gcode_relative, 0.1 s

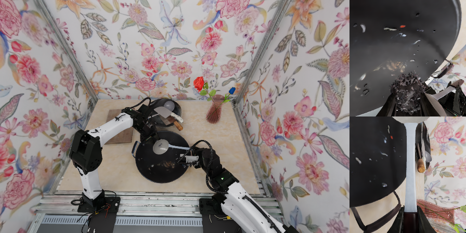R 243 -177 149, 81 36 -46, 51 -3 86, 20. L 298 26 132, -17 -57 -80, 39 -79 48, 32. Camera -124 -72 875, 64 0 -77, 1 -100 1

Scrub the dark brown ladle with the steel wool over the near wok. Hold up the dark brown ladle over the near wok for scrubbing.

T1 G91 G1 X0.6 Y-2.7 Z-1.4 A-0.5 B0.2 C-0.8 S0.0
T2 G91 G1 X-3.1 Y9.6 Z1.3 A0.0 B0.2 C-0.1 S0.0
